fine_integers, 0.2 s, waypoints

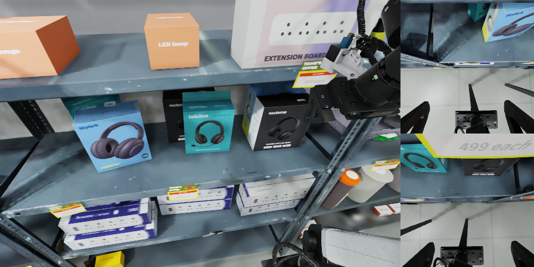R 193 -355 318, 47 0 -88, -2 -100 -1, 94. L 196 354 322, 49 -1 -87, -1 -100 1, 94. Camera -81 -36 547, 75 -13 -65, -17 -99 0
19271,-35537,31833,-30390,284,-7572,9400,19612,35408,32222,30313,-72,7908,9400

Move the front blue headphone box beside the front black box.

19119,-35117,31485,-30081,286,-8661,7734,19429,35035,31862,29972,-358,8978,7766
